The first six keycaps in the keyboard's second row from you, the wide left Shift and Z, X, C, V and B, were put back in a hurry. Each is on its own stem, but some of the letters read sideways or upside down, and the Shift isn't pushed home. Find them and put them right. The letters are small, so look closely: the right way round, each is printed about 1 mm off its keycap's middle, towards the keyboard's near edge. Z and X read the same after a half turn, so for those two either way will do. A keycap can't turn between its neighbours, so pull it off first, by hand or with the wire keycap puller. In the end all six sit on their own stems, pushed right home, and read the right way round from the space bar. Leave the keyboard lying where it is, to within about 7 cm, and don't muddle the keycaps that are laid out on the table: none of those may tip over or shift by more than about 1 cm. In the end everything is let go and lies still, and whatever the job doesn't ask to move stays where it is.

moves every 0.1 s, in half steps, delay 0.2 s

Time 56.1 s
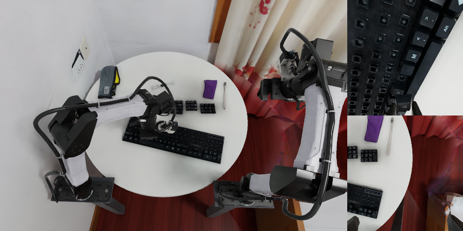C560 R588641352500590544600501499092 L479705341496600496502496400015

L509498510506520496500
L504502506503512497500
L502504505503508499500
L501504503503506499500
L504504501503506499500
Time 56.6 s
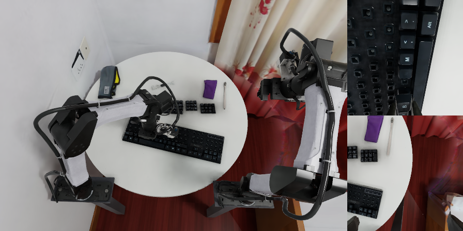C560 R588641352500590544600501499092 L480706342498600497482497402015

hold
hold
L502498501
hold
L502498501
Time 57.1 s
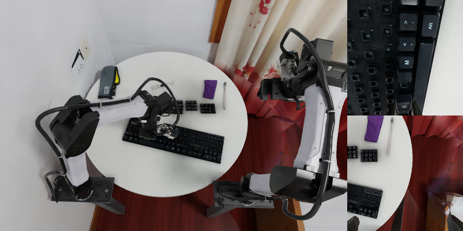C560 R588641352500590544600501499092 L480707342498600497482497402015

L502498501
hold
L500500500
hold
L502500501
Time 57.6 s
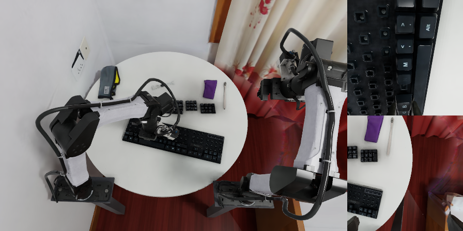C560 R588641352500590544600501499092 L481707342498600498480497402014

hold
L503500499
hold
hold
L502502501
L502502501
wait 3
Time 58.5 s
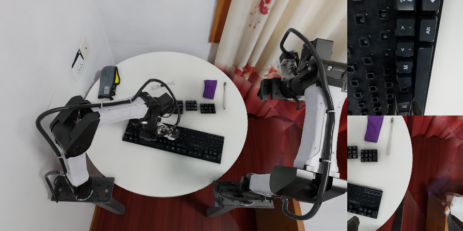C560 R588641352500590544600501499092 L481708342498600498479498402014

hold
L501502498
hold
L499502497
L499504497
L500504500
hold
L500504500
L500508500
L500510500
